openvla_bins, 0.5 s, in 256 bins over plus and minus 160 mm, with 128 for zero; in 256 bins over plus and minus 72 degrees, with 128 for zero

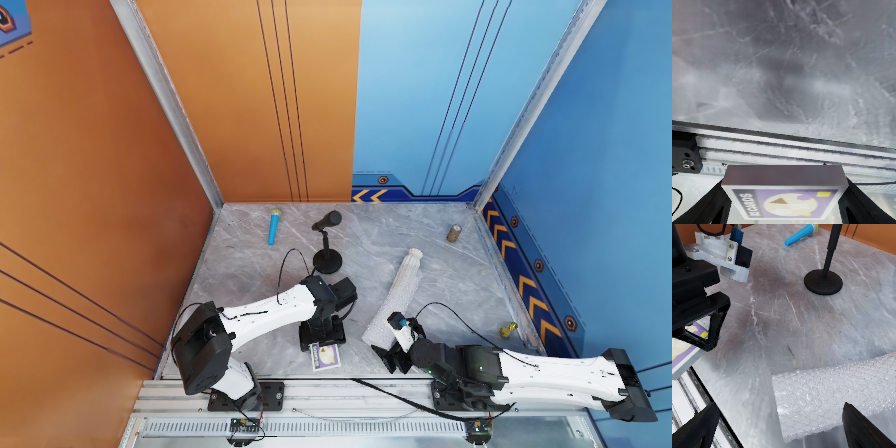R 136 298 742, -59 -10 80, 71 -55 45, 92. L -34 339 771, 5 79 61, 98 -15 12, 73. Camera 909, 0 -65 -76

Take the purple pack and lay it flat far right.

128 128 128 128 128 128 255 188 68 158 131 103 95 137
